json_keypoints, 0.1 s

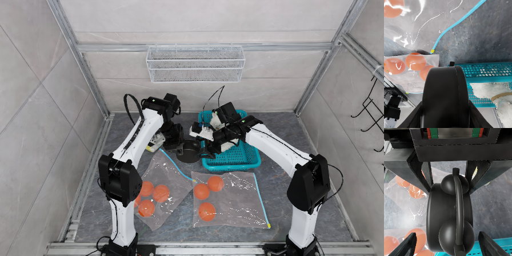R 346 41 213, 1 76 -65, 100 -4 -2, 79. L 351 114 206, -2 -33 -94, 100 -3 -1, 52. Camera -116 66 889, 64 0 -77, 0 -100 0
{"right": {"points": [344.2, -49.7, 291.5, 296.4, 43.0, 214.2, 395.4, 39.0, 211.8]}, "left": {"points": [354.0, 153.3, 319.6, 387.4, 112.4, 206.0, 315.3, 114.6, 206.9]}}

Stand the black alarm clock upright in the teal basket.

{"right": {"points": [346.1, -43.2, 283.9, 299.0, 50.1, 206.7, 398.6, 45.8, 205.1]}, "left": {"points": [354.0, 153.3, 319.5, 366.8, 113.1, 206.1, 335.8, 114.0, 206.6]}}
